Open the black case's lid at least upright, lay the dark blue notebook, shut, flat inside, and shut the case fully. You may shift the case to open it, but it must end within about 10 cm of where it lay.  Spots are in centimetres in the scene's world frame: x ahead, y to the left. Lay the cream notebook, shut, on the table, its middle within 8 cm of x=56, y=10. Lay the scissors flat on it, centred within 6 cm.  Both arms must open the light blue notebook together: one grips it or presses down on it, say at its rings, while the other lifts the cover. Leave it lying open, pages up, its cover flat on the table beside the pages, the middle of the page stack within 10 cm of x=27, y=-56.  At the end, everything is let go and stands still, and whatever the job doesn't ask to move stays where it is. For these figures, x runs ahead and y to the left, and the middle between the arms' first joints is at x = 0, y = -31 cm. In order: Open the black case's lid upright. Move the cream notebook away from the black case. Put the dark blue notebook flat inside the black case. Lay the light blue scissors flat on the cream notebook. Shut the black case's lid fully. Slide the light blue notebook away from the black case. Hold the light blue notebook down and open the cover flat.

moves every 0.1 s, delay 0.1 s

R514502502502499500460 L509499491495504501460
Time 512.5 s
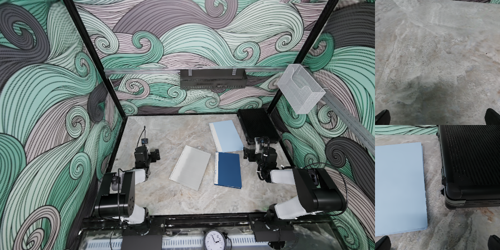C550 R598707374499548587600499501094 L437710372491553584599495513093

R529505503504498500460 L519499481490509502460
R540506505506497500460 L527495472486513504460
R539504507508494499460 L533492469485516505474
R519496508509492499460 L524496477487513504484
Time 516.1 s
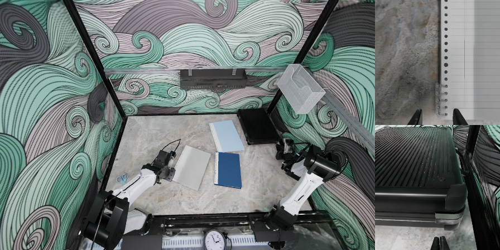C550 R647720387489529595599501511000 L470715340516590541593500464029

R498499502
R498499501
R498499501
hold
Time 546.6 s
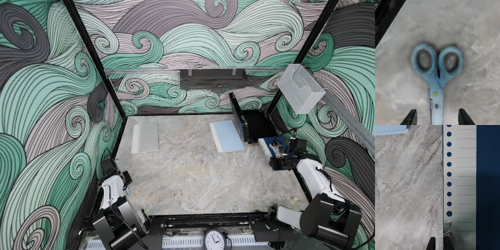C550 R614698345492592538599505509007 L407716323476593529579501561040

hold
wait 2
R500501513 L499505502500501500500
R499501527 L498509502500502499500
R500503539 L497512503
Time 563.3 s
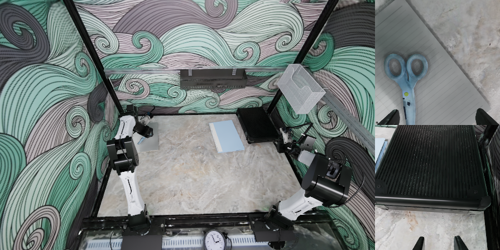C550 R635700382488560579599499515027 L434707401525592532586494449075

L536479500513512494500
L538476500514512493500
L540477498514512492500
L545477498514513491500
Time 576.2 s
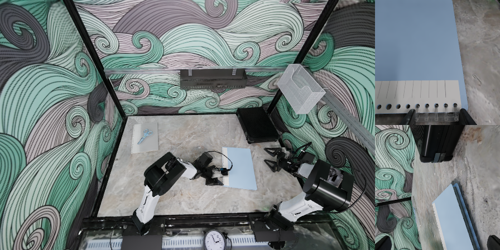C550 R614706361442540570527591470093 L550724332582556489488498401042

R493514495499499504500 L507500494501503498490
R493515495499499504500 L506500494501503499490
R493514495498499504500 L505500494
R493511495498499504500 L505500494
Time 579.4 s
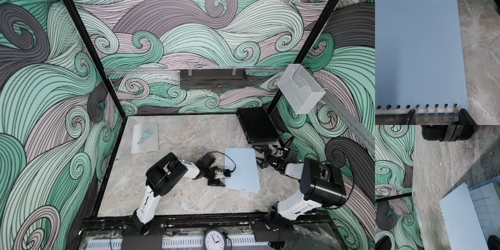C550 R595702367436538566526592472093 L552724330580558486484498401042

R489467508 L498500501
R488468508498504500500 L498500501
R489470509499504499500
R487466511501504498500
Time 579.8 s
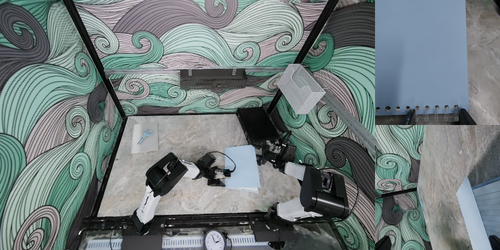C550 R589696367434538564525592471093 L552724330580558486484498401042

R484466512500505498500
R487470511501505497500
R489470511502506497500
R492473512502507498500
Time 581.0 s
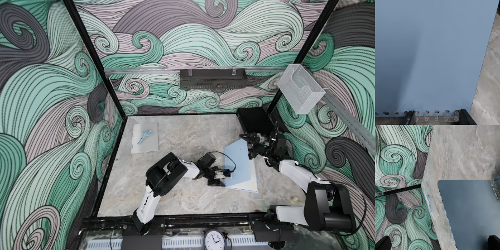C550 R574685369434542563526591467093 L552724330580558486484498401042

R498477510505505498500
R498476511506505498500
R501477510506505498500
R502477510506505497500
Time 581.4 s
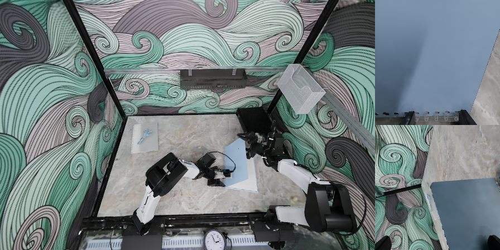C550 R571684370435542563525590465093 L552724330580558486484498401042

R500475510507504498500
R500475510507503498500
R500475509507503498500
R501474509508503499500
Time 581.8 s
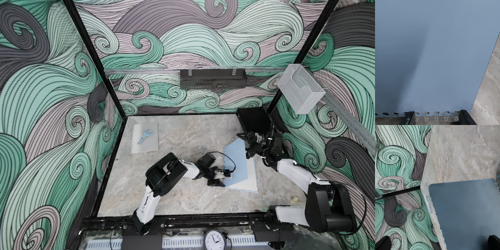C550 R571685370436544563526590464093 L552724330580558486485498401042

R501474509508502499500
R501474508508502499500
R501474508508502499500
R501475508509502499500
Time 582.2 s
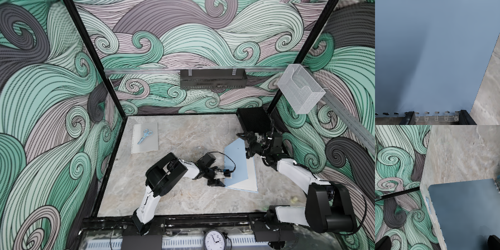C550 R571684370437545564526589463093 L552724330580558486485498401042

R501478507508501500500
R500485505506500500500
R499490504505499500500
R499491503504499500500
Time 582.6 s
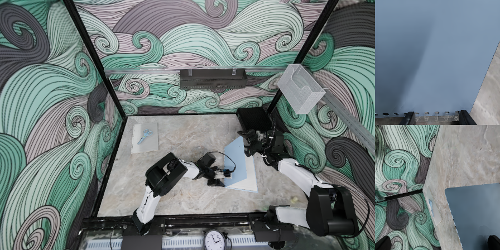C550 R572680371439542566526590466093 L552724330580558486485498401042

R499493503504499500500
R499493503503499500500
R499495502
R499497501
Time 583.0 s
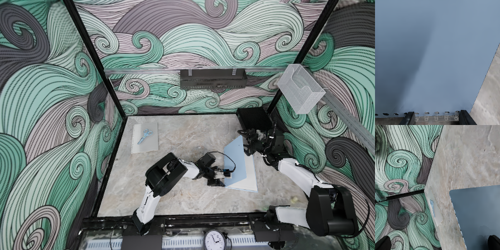C550 R571678372438540568526591469093 L552724330580558487485498401042

hold
hold
R499502499
R499502499
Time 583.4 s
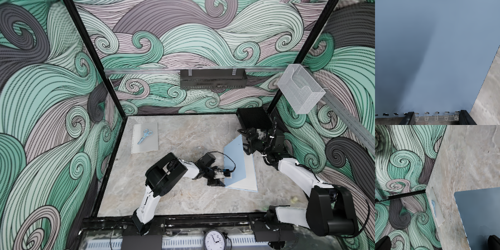C550 R571678373438540568526592470093 L552724330580558486485498401044

R499502498
R499502499
R499502499
R499502499
R499502499
R500502499
R498502499 L495499501500500497540
R496501499 L490498502500499495540
R493501500 L477491504501499495540
R494507500497503500500 L468485516504496497515
R499512500494504499500 L472485518505496498510
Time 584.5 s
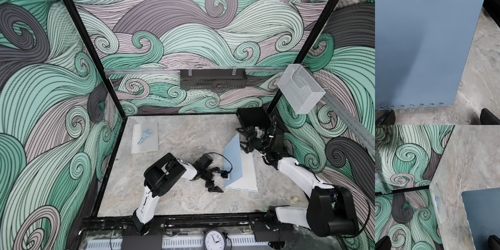C550 R567674373434535566527594477093 L546723327582555483484492402090

R490513503493506499500 L475477518507497497500
R480513507493507499500 L478468515508498496500
R484516506492508499500 L485468513509499495500
R484521510491509499500 L486461516511499494500
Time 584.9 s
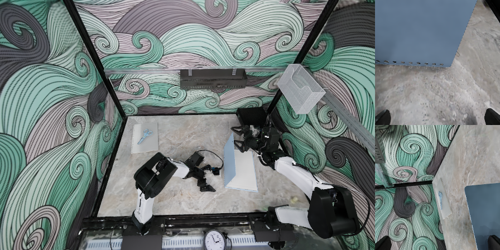C550 R557670371430533563527594481093 L535720329580558485490488401093

R484526513490511498500 L486459515511498494500
R491528513490511497500 L488467513510499494500
R486530512491510497500 L485463515510498494500
R485532514492511497500 L482462515510497494500
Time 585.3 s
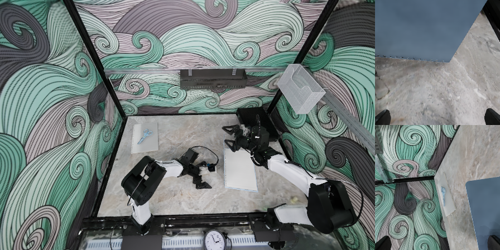C550 R547671373430533563526594479093 L529712331581557489494489401093

R491531514492511497500 L486468513510498495500
R487534512492510497500 L482475514510497495500
R487535514493512497500 L478486515510497495500
R492533514493511497500 L481491514510497496500
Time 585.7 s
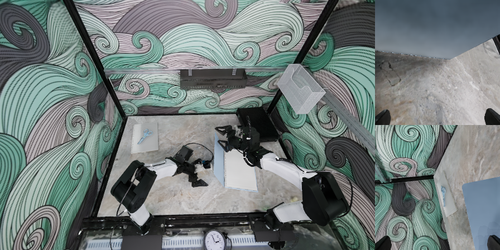C550 R538674374431534564526594478093 L522709332582557492499488401093

R496534510493510497500 L484494515511498495500
R503531511493511497500 L488496515513499494500
R519519507494511496500 L486500517513498494500
R533510502493510496500 L488502520514497494500
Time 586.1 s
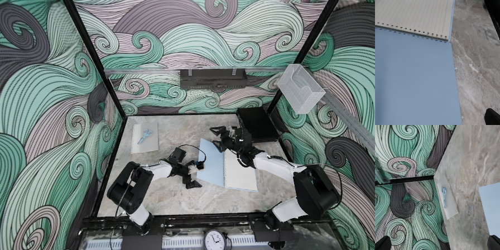C550 R533677375431533564525594478093 L514714331581559495505485401093

R538507500493509496500 L495496520516499493500
R545503496493508496500 L497498521516499493500
R545506492491506495500 L497501521515499494500
R542513490489505494500 L497503521514499494500
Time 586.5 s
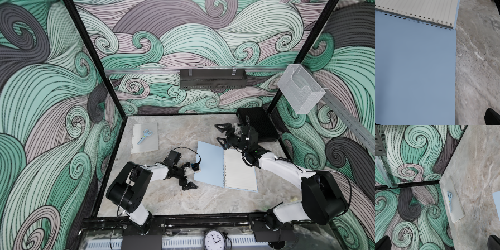C550 R542668376433529568522596480093 L510717331581558499508486401093

R546517489488505493500 L493504521514498495500
R548521487488504493500 L489504522515497495500
R544523489488504494500 L489501522515497495500
R544526487489503495500 L485496523515497495500
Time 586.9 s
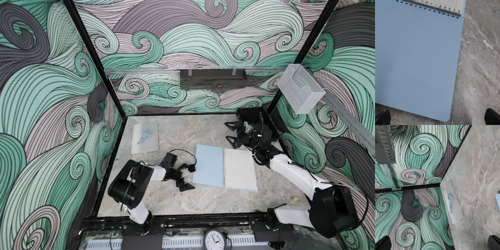C550 R555663374435530570523595480093 L504722332581558503513486402093

R543531486489502495500 L480490524515497496500
R543533485488502496500 L477482523514496496500
R542536485487502496500 L478475520514496497500
R534538485487502497500 L482465516513497497500
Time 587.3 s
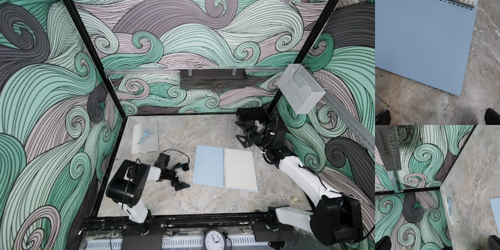C550 R568661373436530570524595481093 L496720336582557511521489403093

R530539485487501497500 L485459514512497498500
R526538486487502498500 L486458513511496499500
R523536487487502498500 L487458514510496499500
R518535488487503498500 L490464516510497499500
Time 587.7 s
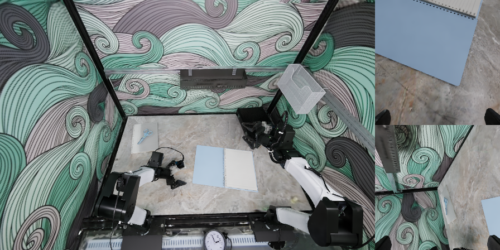C550 R574662371435531570525595481093 L491712336581556517526490404093

R517534489487503499500 L494474515510499499500
R518533489487503499500 L498482513510501500500
R520532490488504499500 L499485513510501500500
R519531490488504499500 L500484516512501499500
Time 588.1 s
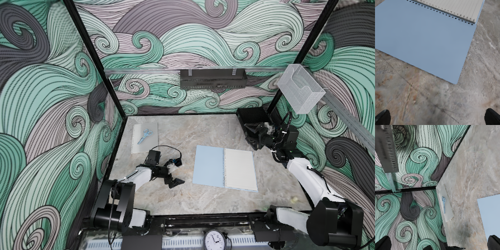C550 R577663370435532569526595480093 L490710335581557516528487405093

R518530491489504499500 L501483518514501499500
R517529491488504499500 L501483519514501499500
R517529491488504500500 L501484518513501499500
R516528491488504500500 L500489514510501499500
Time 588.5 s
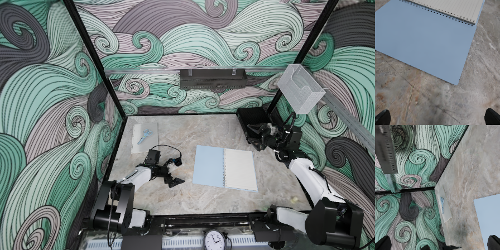C550 R580663370435533569526594480093 L490707338581555519528493404093

R514526492489504500500 L500495508506500500500
R514525492489503500500 L500499503
R514524492490503500500
R514524493490504500500
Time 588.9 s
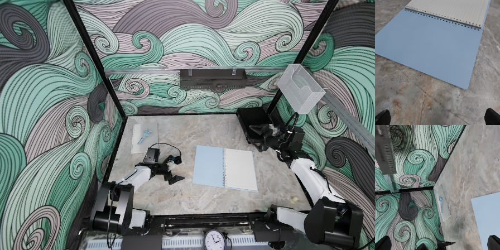C550 R583664369435533568527594479093 L490705340581554522527499404093

R511523494490504500500 L500502498
R508523495490504500500 L500502498
R508523495489504500500 L500502498
R508523496489504500500 L500502498
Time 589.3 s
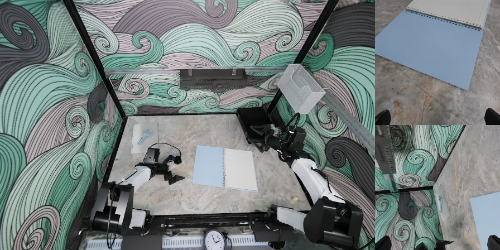C550 R583665368435534568527594479093 L490705340581554523527499404093

R508523496489505500500 L500502498
R507521497491504500500 L500502498
R506518498492504500500 L500502498
R505515498494503500500 L499502499
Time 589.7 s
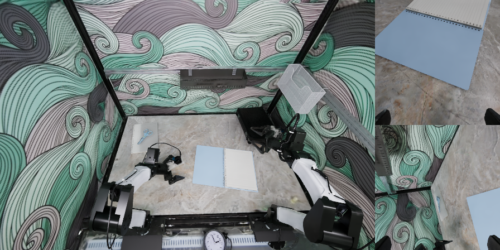C550 R585667368436537568526593474093 L490705340581554523527499404093

R503512499495502500500 L499503499
R501509499 L499503499
R500506499 L499503498
R499503499 L499502499
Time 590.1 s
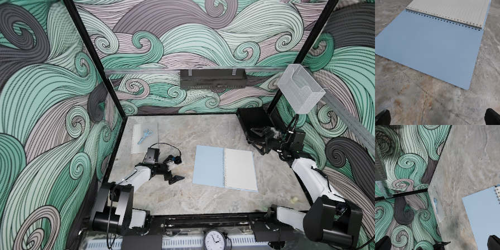C550 R586670367438540567526592470093 L490705340581554523528499404093

hold
hold
hold
hold
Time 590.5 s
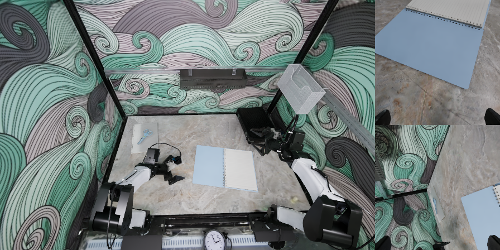C550 R586670367438540567526592469093 L489705340581554523528499404093

hold
hold
hold
hold
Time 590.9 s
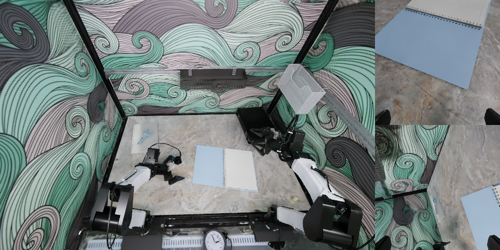C550 R586670367438540567526591469093 L489705340581554523528499404093

hold
hold
hold
hold
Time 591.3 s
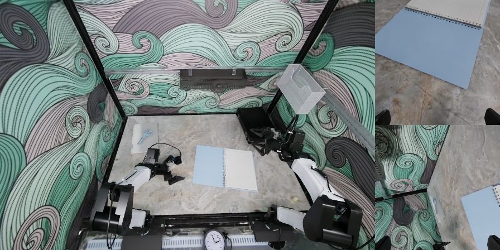C550 R586670367438540567526591469093 L489705340581554522528498404093

hold
hold
hold
hold
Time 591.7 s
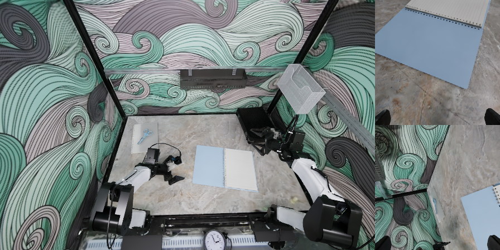C550 R586670367438540567526591469093 L489705340581554522528498404093

done
